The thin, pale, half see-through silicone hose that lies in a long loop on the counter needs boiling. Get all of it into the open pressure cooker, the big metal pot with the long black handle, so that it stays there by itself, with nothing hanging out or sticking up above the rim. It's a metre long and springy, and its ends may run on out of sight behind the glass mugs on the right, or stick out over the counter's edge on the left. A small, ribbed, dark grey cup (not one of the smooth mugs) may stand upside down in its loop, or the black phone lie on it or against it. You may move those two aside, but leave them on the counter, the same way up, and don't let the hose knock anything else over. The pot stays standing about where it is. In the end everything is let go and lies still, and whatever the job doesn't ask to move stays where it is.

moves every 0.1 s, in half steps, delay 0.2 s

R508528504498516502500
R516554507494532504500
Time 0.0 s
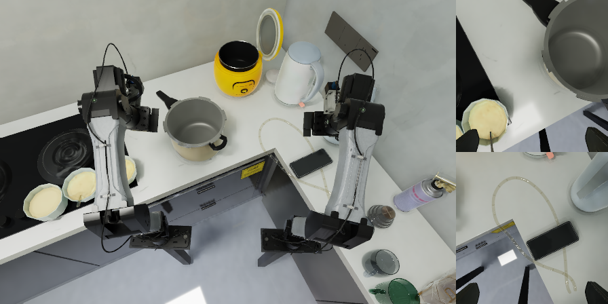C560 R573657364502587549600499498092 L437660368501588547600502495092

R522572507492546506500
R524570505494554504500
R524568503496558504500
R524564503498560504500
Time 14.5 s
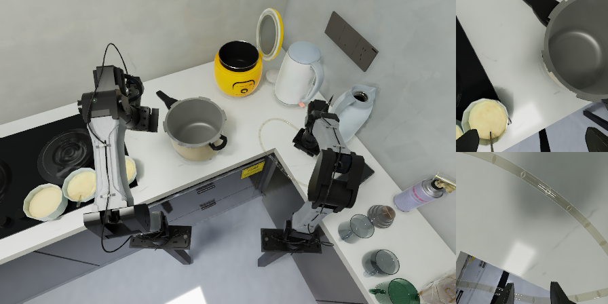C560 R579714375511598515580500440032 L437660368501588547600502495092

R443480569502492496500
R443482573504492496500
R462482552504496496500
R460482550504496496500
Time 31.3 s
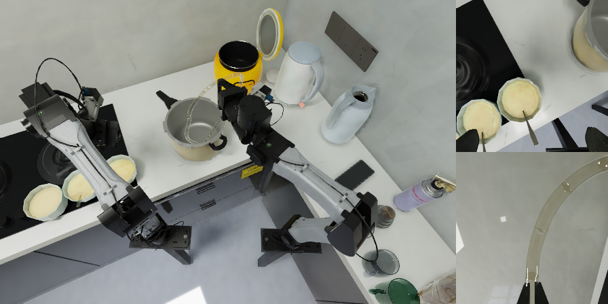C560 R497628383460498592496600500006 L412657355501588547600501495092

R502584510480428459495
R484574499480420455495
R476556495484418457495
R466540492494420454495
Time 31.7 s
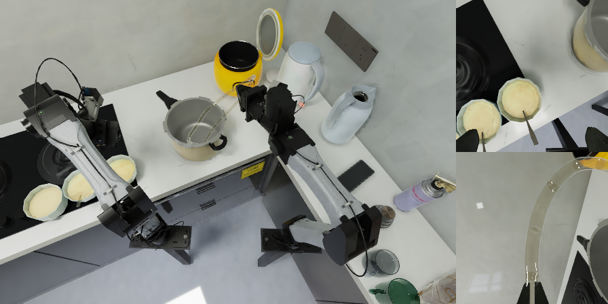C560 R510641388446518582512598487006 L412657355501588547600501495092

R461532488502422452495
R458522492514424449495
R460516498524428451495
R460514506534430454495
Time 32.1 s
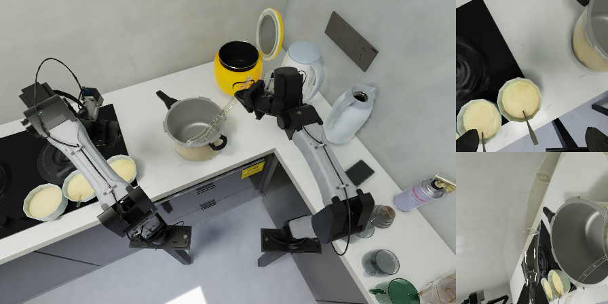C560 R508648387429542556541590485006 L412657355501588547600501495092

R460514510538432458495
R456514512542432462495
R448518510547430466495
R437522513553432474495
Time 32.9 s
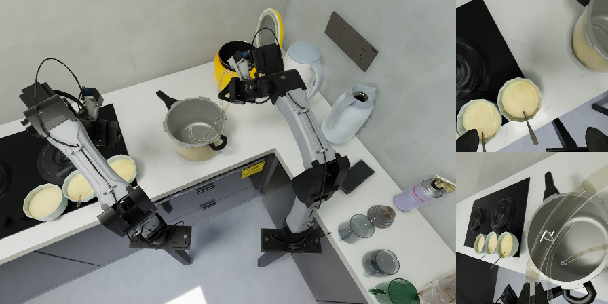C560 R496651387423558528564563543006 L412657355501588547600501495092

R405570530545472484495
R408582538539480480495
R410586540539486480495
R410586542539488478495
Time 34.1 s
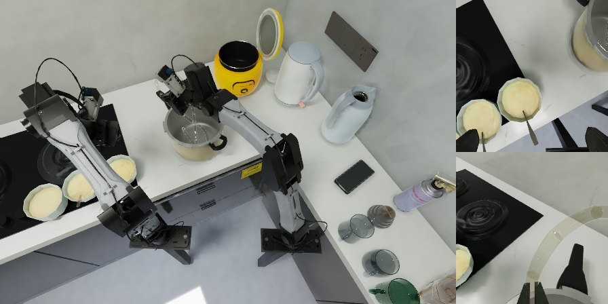C560 R447665397417542538540496592006 L412657355501588547600501495092

R553584520463548482495
R569578515449556486495
R571556511448562494495
R566554505446566500495
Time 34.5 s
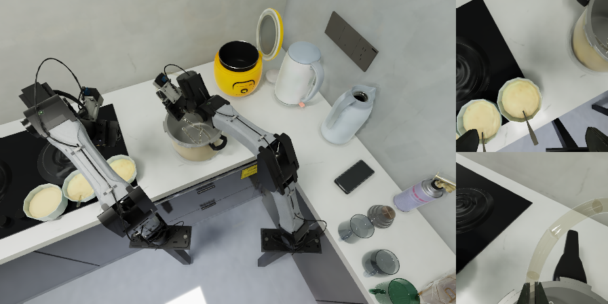C560 R448674399428551546552497586006 L412657355501588547600501495092

R560564503444568503495
R550588502438562505495
R542606498432556505495
R536622494426548507495
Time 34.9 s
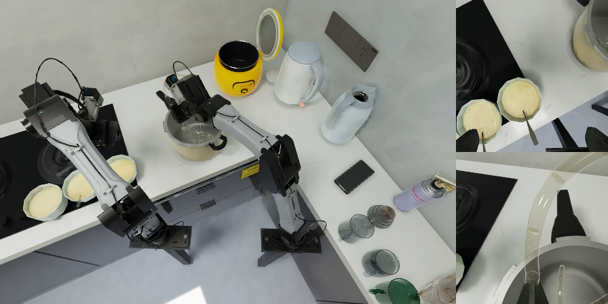C560 R455679396439564547571518568006 L412657355501588547600501495092

R530640493420542508495
R526656491414534506495
R526664489410532506495
R519654487410528506495
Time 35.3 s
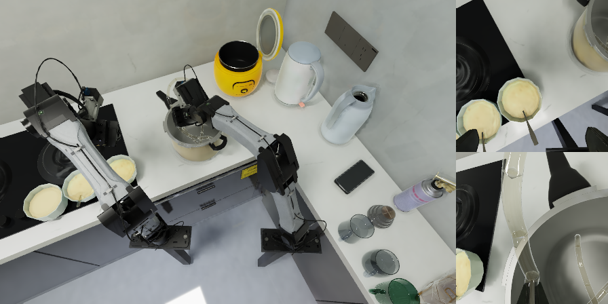C560 R456686392442572538579538549006 L412657355501588547600501495092

R513636485412526506495
R507616486420522506495
R503602486428520505495
R501588488436516505495
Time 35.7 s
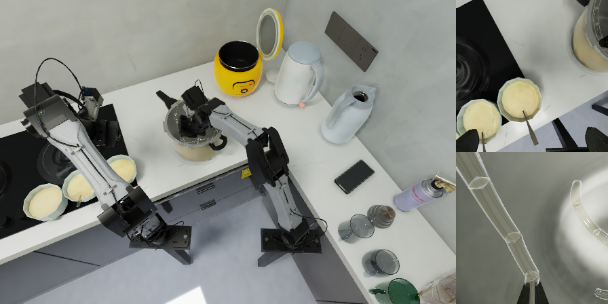C560 R458708388443582510582554519006 L412657355501588547600501495092

R502578490444514503495
R504566494454512502495
R504558496462510500495
R506544500474508499495
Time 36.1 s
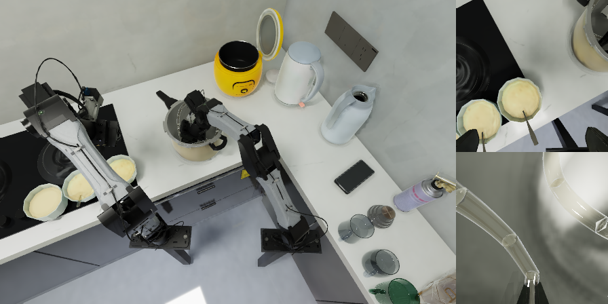C560 R458719385442580488581558495006 L412657355501588547600501495092

R508538504482508499495
R510534504486506497495
R512534503486506497495
R510534504486506497495
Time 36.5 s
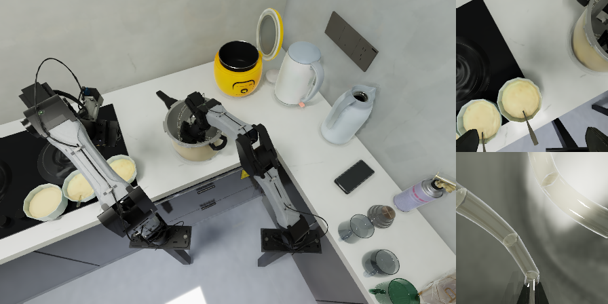C560 R457722384441579482580558489006 L412657355501588547600501495092

R510534504488506497495
R510530504490504496495
R510520502494504496495
R504510502
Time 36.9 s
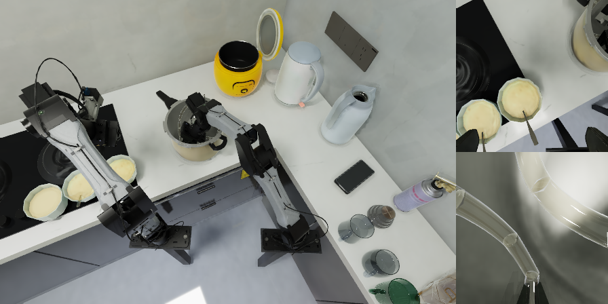C560 R457723384440578481580558486006 L412657355501588547600501495092

hold
hold
hold
R502500500500500500520
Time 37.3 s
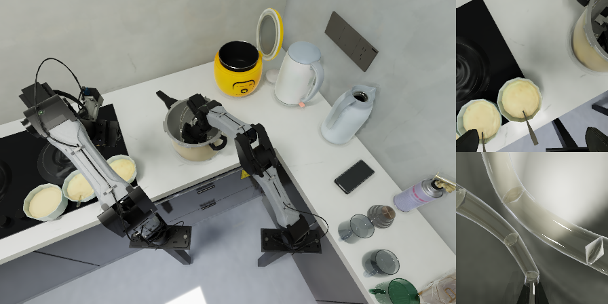C560 R458726384441578479581556483006 L412657355501588547600501495092

R502500500500500500520
R502500500500498500513
hold
hold
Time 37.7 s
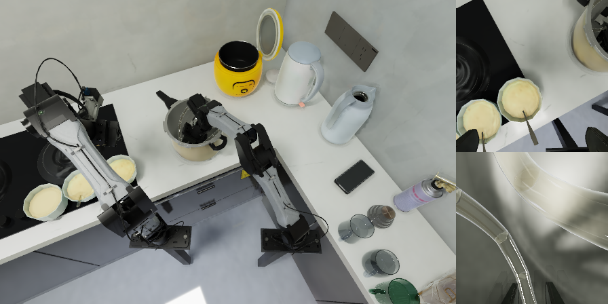C560 R458726384441578479581556483024 L412657355501588547600501495092

hold
hold
hold
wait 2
R498496502
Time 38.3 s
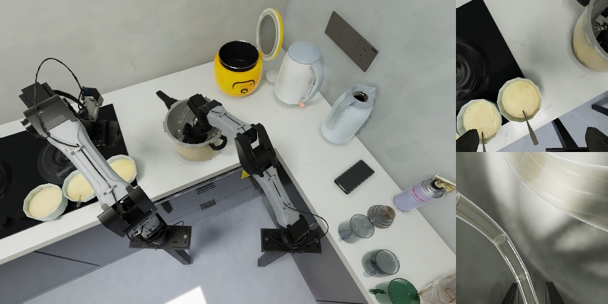C560 R459726384442578479581556482024 L412657355501588547600501495092

R498498502
R498496500
R498496500
hold
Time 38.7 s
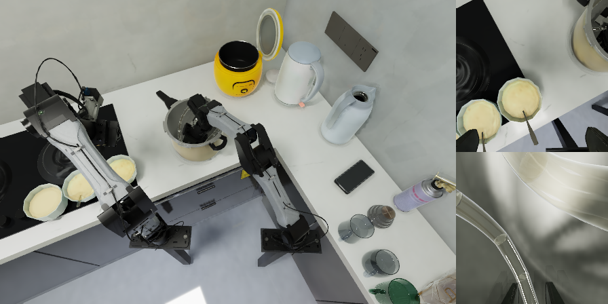C560 R459726384442578479581556483024 L412657355501588547600501495092

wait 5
R500478496
R500460492
R500434492
R498410496
R494394500506500504500
R490386504508500506500
R498384502508500508500
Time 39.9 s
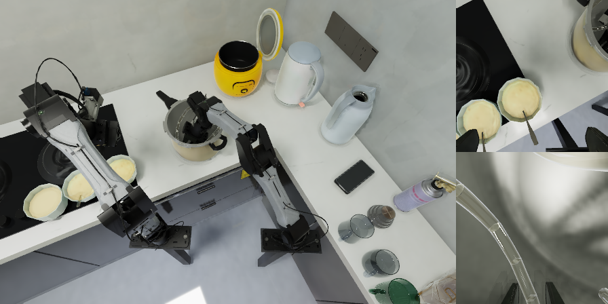C560 R460721383444579476583553481024 L412657355501588547600501495092

R504392498506500506500
R523398485
R535396484506500504500
R549396480504500504500
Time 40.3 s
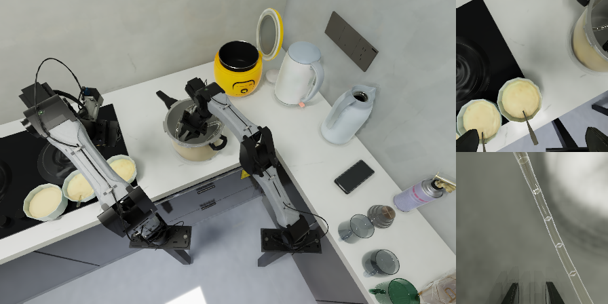C560 R460705382443579477582554482024 L412657355501588547600501495092

R553368478510500508500
R555342475521500515531
R559334469527498519531
R568340459529498521540
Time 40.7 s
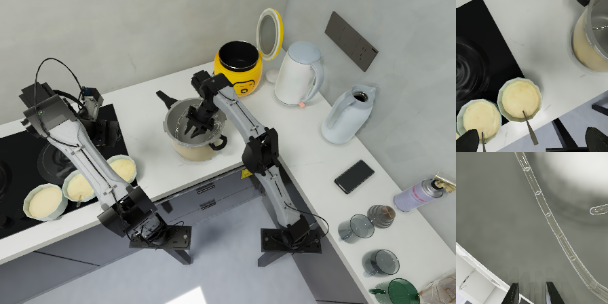C560 R468693379445580475583551479032 L412657355501588547600501495092

R574356455527498519537
R551408468519498513522
R525452481510498508505
R507488486
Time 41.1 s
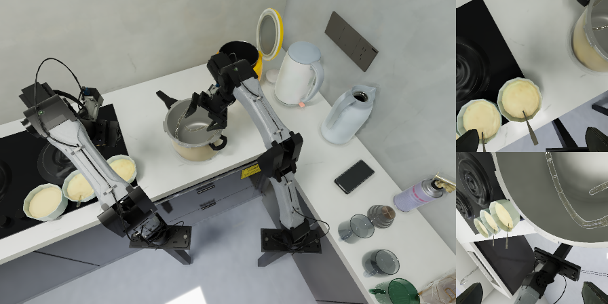C560 R479669375437576487578562487089 L412657355501588547600501495092

R503500488
R501496488
R501496488
R502490490
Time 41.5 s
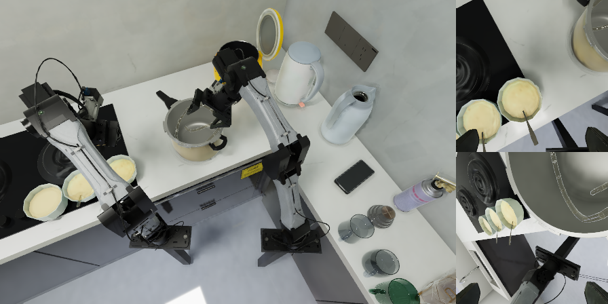C560 R480666374436576488577563489091 L412657355501588547600501495092

R502486492
R500482494
R500486496
R500494498
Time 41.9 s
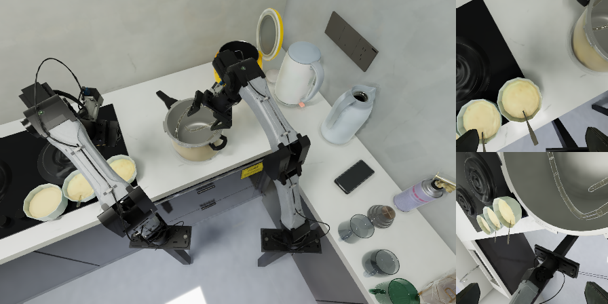C560 R481666373436576487577563488091 L412657355501588547600501495092

hold
hold
hold
hold
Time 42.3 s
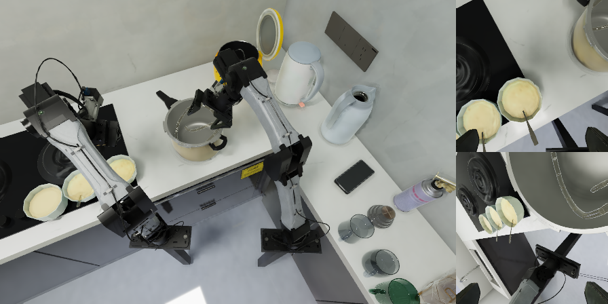C560 R481665373435575488576564489091 L412657355501588547600501495092

hold
hold
hold
hold
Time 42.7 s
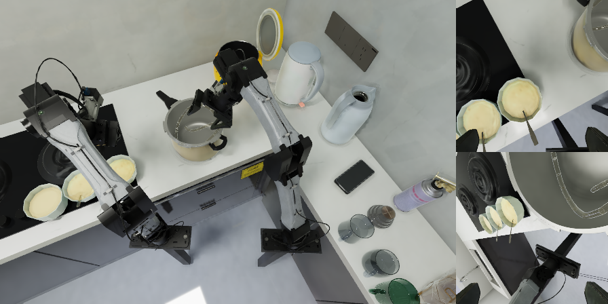C560 R481665373435575488576564489091 L412657355501588547600501495092

hold
hold
hold
hold
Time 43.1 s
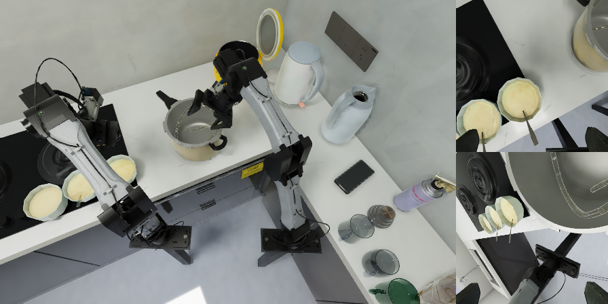C560 R481665373435575488576564489091 L412657355501588547600501495092

hold
hold
hold
hold
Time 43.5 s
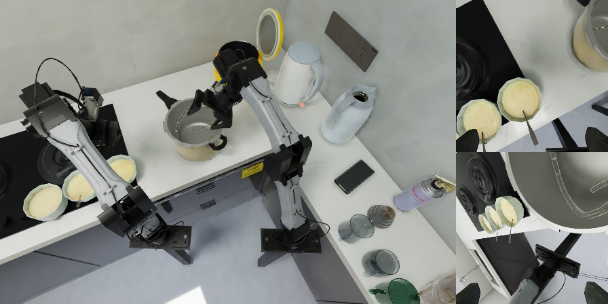C560 R481665373435575488576564489091 L412657355501588547600501495092

done
